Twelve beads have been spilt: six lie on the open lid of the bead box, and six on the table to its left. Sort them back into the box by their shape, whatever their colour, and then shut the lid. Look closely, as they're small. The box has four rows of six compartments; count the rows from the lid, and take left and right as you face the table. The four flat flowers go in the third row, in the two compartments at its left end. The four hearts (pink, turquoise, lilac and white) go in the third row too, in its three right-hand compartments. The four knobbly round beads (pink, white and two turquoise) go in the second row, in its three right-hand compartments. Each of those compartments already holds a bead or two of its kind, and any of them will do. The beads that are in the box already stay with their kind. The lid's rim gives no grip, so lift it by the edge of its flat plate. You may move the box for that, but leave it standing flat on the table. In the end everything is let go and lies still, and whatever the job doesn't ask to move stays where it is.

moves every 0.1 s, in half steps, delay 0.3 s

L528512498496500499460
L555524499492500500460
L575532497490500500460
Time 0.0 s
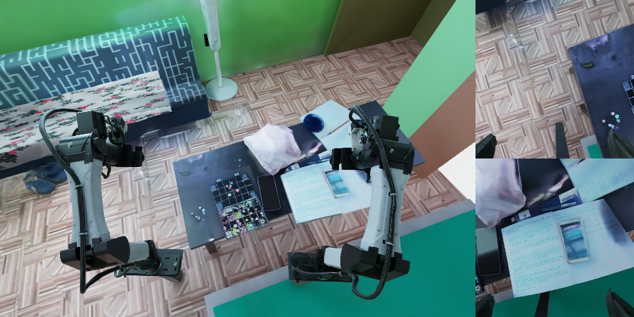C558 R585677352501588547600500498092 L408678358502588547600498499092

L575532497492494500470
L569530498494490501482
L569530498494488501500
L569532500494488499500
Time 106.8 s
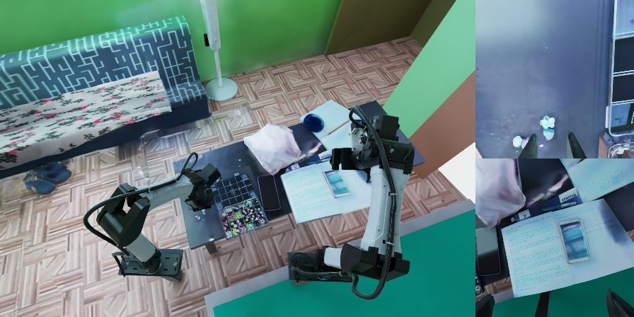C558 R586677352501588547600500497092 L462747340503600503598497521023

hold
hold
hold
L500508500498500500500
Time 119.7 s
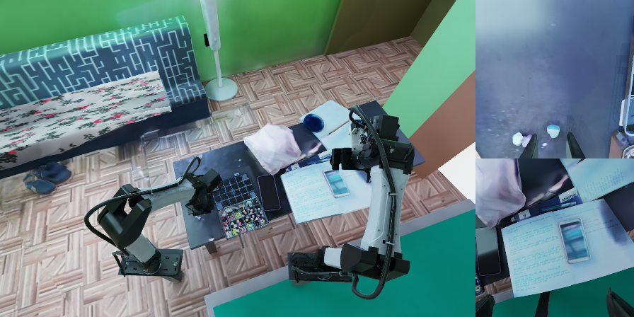C558 R586677352501588547600500497092 L462750336501600502598499521021

L502512500
L502506500
L502506500
L502506500
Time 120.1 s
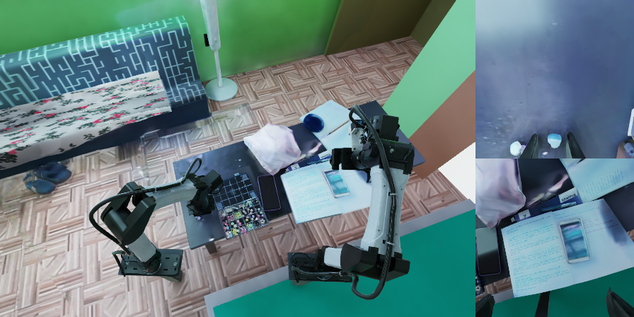C558 R586677352501588547600500497092 L461752336499600500598501520021

L502506500
L502506500
L502506500
L502506500
L502506500
L502506500
L502506500
L502506500
L502506500
L500506500
L502506500498500500484
L502506500498500500484
L495504497496500503495
L495504497
L495504497
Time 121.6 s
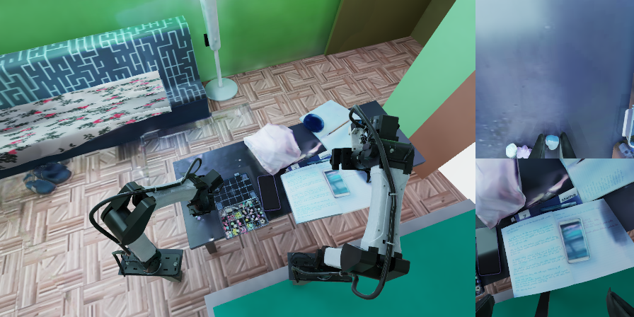C558 R586677352501588547600500497092 L462752337501600501598499520010

L495504497
L503480504505500497490
L511456512514498489490
L517436511512496489491
L522422508510494490491
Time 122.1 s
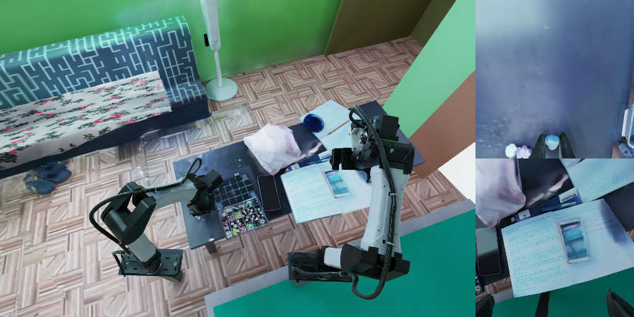C558 R586677352501588547600500497092 L462752337501600501598499520010

L552424506507490493491
L584426510510486490491
L593434506508486490491
L591454498505484493491
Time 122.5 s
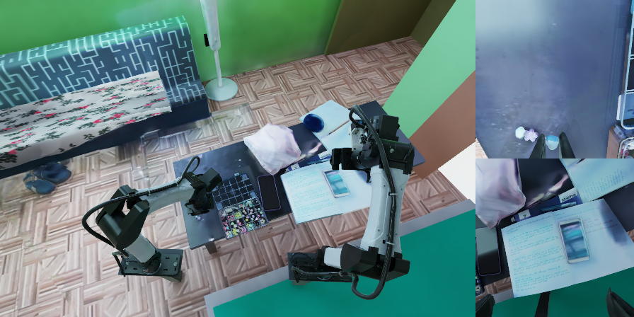C558 R586677352501588547600500497092 L462747336501600502598499521010

L593464493503482495491
L598466492503482495491
L602468491501482496491
L602472491501480496491
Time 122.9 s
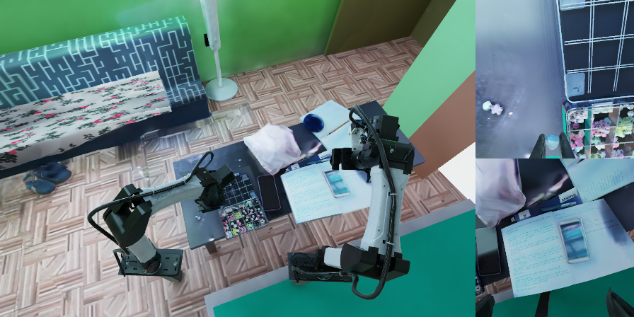C558 R586677352501588547600500497092 L474740337502600504597497525010

L594476491503482495491
L591480488503480495491
L593482487501478496491
L589486488501476496491
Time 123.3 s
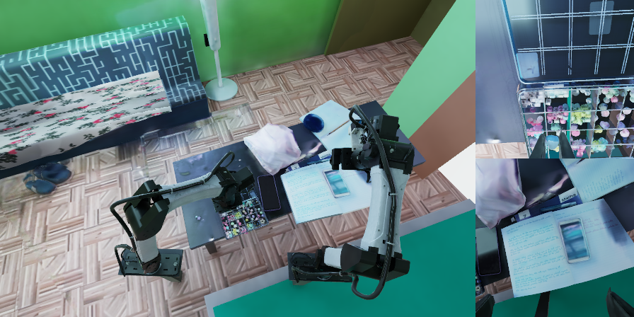C558 R586677352501588547600500497092 L491738335500600503595499531010

L583488487499476496491
L569488488499476496491
L565490489499478494491
L554492487499478494491
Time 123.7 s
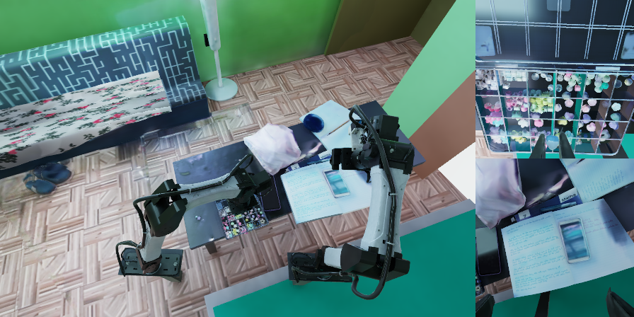C558 R586677352501588547600500497092 L503739334498600503592501540010

L550492486499478494491
L542494483497478496491
L538494484497478495491
L530492486497484495491
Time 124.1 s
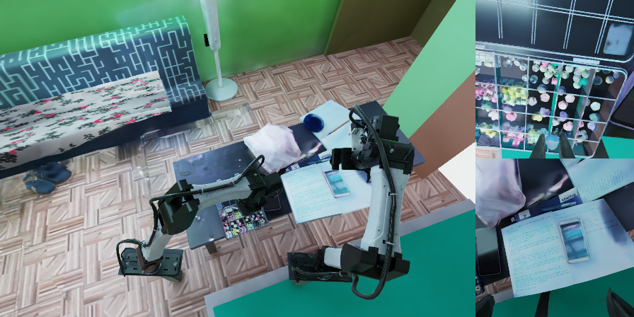C558 R586677352501588547600500497092 L509741334498600503588501548010

L526490487497488495491
L525490485496492493491
L523494485496494493491
L523496483497496495491
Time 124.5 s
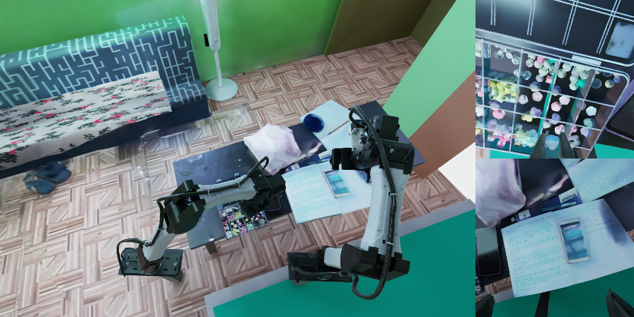C558 R586677352501588547600500497092 L511743334496600502583502555010

L519500484497498495491
L519502484497498495491
L519498482497498495491
L512496481
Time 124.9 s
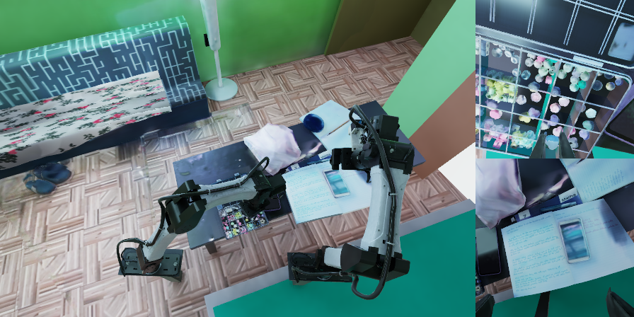C558 R586677352501588547600500497092 L511745334496600501582503558010

L512496481
L512496481
L512496481
L512496481
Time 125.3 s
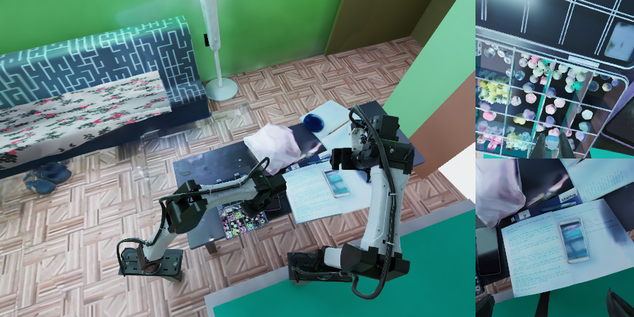C558 R586677352501588547600500497092 L512745334497600502582502558010

L511496483
L508496488
L505496495
L504496499
L502496502
